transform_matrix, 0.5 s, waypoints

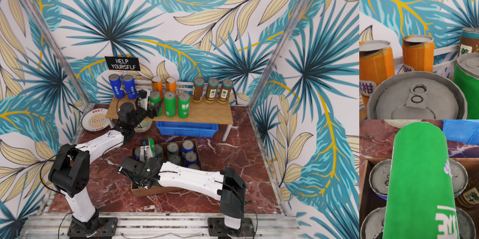R 229 63 195, 69 11 -72, 17 -98 1, 56. L 513 52 294, 84 -54 1, -54 -84 -1, 68. Camera -98 -59 896, 63 -2 -78, 0 -100 2
right matrix: 0.705 0.173 0.688 0.229 0.130 -0.985 0.114 0.063 0.698 0.009 -0.717 0.195; gripper: 0.056
left matrix: -0.014 -0.541 0.841 0.513 0.002 -0.841 -0.541 0.052 1.000 -0.006 0.012 0.294; gripper: 0.068

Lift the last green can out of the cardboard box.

right matrix: 0.933 0.130 0.335 0.291 -0.033 -0.898 0.439 -0.061 0.358 -0.421 -0.834 0.299; gripper: 0.044
left matrix: 0.010 -0.544 0.839 0.476 -0.019 -0.839 -0.543 0.075 1.000 -0.010 -0.019 0.284; gripper: 0.069
